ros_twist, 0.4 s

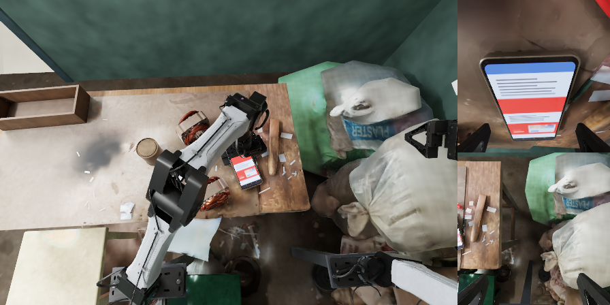R 280 -347 321, 48 2 -88, 2 -100 -2, 95. L 345 19 38, -20 -8 -98, 27 -96 3, 92. Camera 113 78 727, 35 -2 -94, -5 -100 0

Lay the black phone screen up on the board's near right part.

right_twist: {linear: {x: 0.000, y: 0.000, z: 0.000}, angular: {x: 0.00, y: 0.00, z: 0.00}}
right_gripper: {position: 0.095}
left_twist: {linear: {x: -0.001, y: 0.002, z: -0.003}, angular: {x: 0.00, y: 0.00, z: 0.00}}
left_gripper: {position: 0.092}
